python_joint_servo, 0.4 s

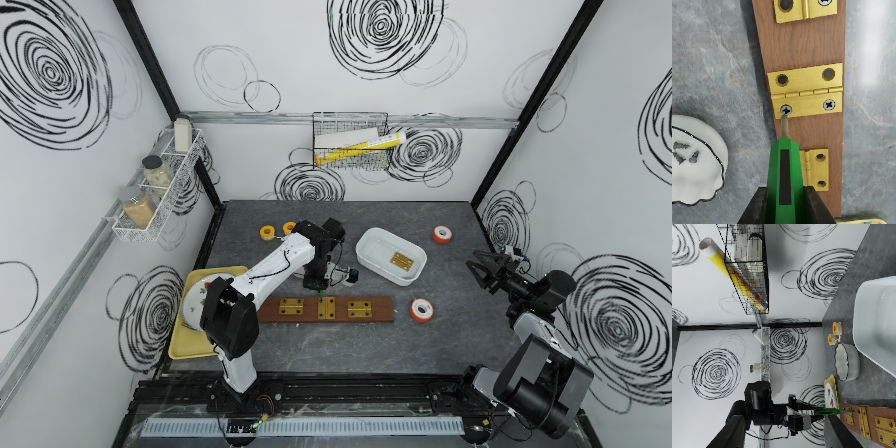R joints -40 70 29 43 -83 92, 298 -327 251, 71 71 0, -1 1 -100, 49. L joints -36 102 92 -78 0 61, 270 109 149, 3 -2 -100, -99 11 -3, 21. Camera -122 74 900, 64 -2 -77, 0 -100 2
right.servo_j([-0.694, 1.219, 0.510, 0.747, -1.456, 1.603])
right.gripper.move(0.049)
left.servo_j([-0.628, 1.788, 1.603, -1.363, -0.002, 1.064])
left.gripper.move(0.021)

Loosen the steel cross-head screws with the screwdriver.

left.servo_j([-0.631, 1.805, 1.603, -1.364, -0.001, 1.055])
left.gripper.move(0.000)
